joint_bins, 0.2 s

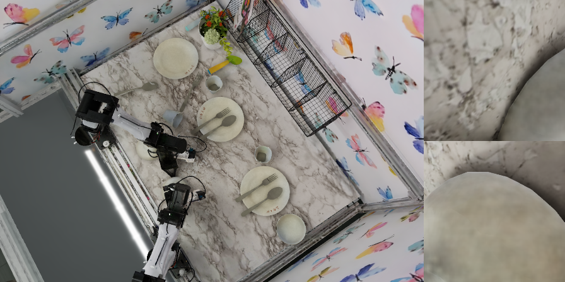R joints 40 61 25 -32 -13 63, 131 -131 47, 12 43 -90, -29 -85 -44, 93. L joints -51 108 50 -5 34 -43, 168 -45 12, -20 -64 -74, -20 -72 67, 0. Camera 197 -303 1445, 13 20 -97, 84 -54 0

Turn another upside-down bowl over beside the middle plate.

128 128 128 127 128 127 255 128 128 128 128 128 128 0
